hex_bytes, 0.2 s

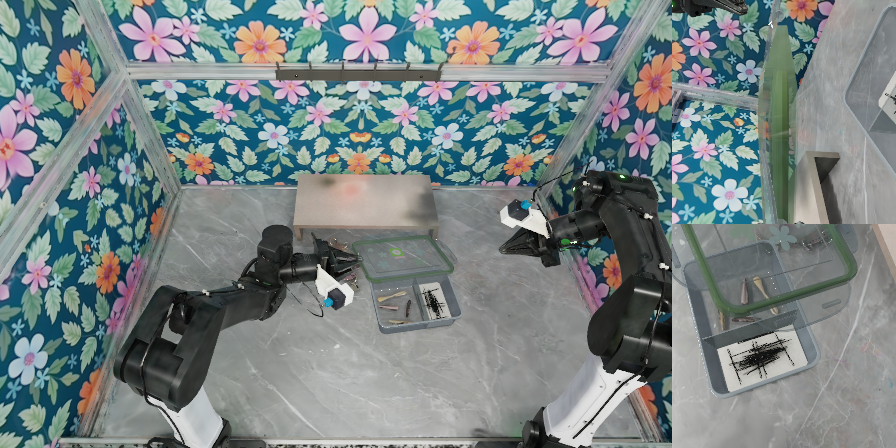R 352 658 466, -68 71 14, 20 0 98, 0. L 46 690 455, 96 16 23, -9 95 -29, 11. Camera 886, 0 78 63, 100 0 0

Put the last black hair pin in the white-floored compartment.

7FC8068017FA80C80CFFF8778E19707E084A911FFF
